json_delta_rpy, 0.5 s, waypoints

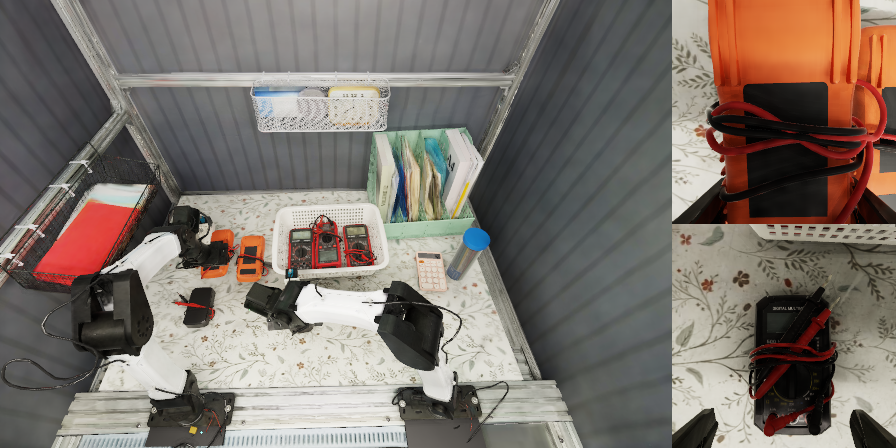R 211 54 73, 38 4 -92, 8 -100 -1, 87. L 392 320 76, 33 -4 -94, 3 -100 6, 74. Camera -119 -49 873, 63 -1 -78, -3 -100 0

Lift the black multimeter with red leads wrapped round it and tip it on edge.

{"right": {"position": {"x": 5.3, "y": -2.4, "z": -30.7}, "rotation": {"roll": -0.4, "pitch": 0.1, "yaw": 0.9}}, "left": {"position": {"x": 3.9, "y": 0.1, "z": -33.2}, "rotation": {"roll": -0.3, "pitch": 0.0, "yaw": 0.0}, "grip": 0.38}}
